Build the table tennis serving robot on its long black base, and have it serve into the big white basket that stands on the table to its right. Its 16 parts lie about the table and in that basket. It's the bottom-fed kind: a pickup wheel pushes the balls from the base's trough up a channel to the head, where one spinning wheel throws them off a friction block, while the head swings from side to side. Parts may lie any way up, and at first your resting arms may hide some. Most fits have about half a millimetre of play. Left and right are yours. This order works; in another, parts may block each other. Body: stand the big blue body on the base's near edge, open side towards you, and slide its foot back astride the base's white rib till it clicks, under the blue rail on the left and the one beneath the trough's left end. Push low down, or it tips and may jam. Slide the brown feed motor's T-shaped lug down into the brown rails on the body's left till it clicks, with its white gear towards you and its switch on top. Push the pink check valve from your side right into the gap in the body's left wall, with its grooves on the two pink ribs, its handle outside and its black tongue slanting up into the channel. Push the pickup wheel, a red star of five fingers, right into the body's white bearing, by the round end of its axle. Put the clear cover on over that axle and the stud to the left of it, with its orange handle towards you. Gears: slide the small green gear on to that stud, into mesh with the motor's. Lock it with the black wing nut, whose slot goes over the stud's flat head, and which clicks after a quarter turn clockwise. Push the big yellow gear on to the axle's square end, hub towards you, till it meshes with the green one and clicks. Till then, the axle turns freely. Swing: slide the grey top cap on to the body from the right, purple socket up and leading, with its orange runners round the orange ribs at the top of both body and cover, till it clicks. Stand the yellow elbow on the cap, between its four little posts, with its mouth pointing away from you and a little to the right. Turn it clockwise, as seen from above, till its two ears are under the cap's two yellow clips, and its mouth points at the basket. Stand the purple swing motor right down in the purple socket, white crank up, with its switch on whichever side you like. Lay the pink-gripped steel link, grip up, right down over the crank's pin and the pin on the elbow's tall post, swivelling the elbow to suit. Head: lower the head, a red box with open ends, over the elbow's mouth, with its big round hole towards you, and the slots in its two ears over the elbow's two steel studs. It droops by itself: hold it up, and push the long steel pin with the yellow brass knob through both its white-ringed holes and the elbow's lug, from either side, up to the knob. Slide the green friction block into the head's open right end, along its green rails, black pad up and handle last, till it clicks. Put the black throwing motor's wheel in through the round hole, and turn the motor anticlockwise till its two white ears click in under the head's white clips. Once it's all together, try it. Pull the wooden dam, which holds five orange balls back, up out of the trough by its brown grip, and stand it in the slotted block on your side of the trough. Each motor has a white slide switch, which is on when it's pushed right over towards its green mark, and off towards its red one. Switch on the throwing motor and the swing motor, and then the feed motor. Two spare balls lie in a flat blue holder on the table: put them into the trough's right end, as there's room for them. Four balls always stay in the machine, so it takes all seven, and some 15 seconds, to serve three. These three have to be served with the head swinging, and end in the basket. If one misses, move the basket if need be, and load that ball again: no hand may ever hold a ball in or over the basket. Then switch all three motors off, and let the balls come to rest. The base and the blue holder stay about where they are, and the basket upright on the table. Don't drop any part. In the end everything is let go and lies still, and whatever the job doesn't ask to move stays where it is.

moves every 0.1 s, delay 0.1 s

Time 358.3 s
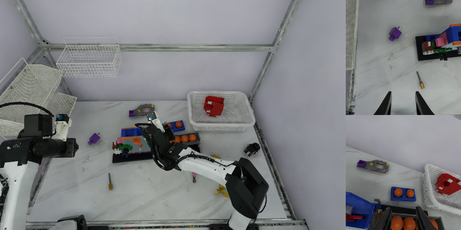C550 R486668378494533594591464519033 L405661342498586550600501503031

R528497511489498492500
R530498507488498493500
R532501503486498493500
R539501502484498493500
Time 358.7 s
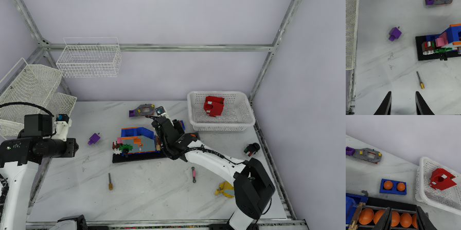C550 R497669382497547588588459524033 L405661342498586550600501503031

R532497503488499495500
R532497498487498496505
R533499493485498496505
R540500491483498496500
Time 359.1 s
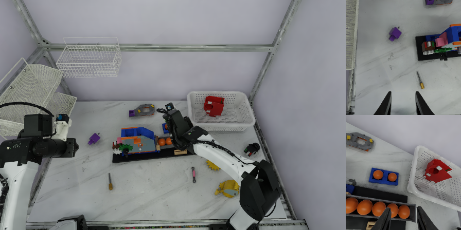C550 R509670383501558581587459528038 L405661342498586550600501503031

R532497493487499497500
R531497488486499498500
R531499484484498499500
R537499480482499499500
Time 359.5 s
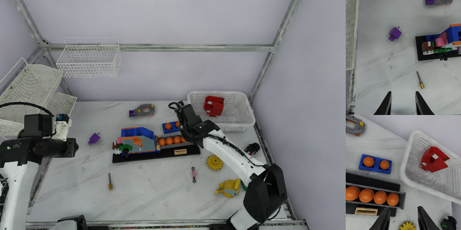C550 R520671381504569573587462532038 L405661342498586550600501503031

R530498484486499499500
R528497479486499500500
R528499474484499501500
R533498470482500502500
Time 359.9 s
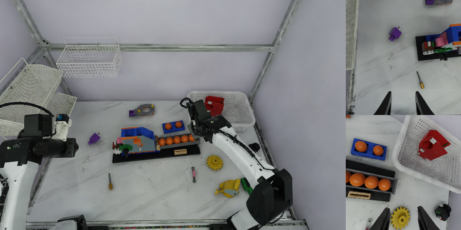C550 R530671376505578562588467534038 L405661342498586550600501503031

R526496477486500502500
R523496472485500503500
R523497467484500504500
R527497462482500505500
